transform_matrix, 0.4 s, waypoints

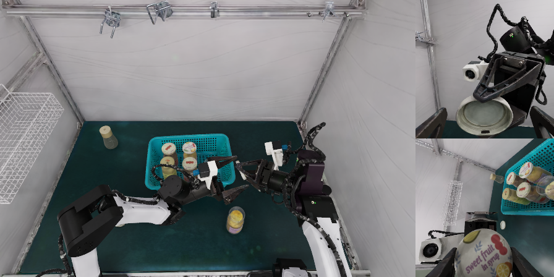R 243 -162 318, 48 85 -21, 18 -33 -93, 58. L 238 -150 319, 20 -90 38, -96 -25 -9, 92. Camera -127 -50 895, 65 -2 -76, -1 -100 1
right matrix: 0.861 0.179 0.475 0.243 -0.402 -0.332 0.853 -0.162 0.310 -0.926 -0.215 0.318; gripper: 0.058
left matrix: -0.180 -0.963 0.198 0.238 0.349 -0.251 -0.903 -0.150 0.919 -0.094 0.382 0.319; gripper: 0.092

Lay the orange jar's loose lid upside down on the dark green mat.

right matrix: 0.843 0.216 0.492 0.245 -0.406 -0.343 0.847 -0.162 0.352 -0.914 -0.201 0.325; gripper: 0.038
left matrix: -0.179 -0.960 0.216 0.245 0.339 -0.267 -0.902 -0.155 0.923 -0.089 0.373 0.313
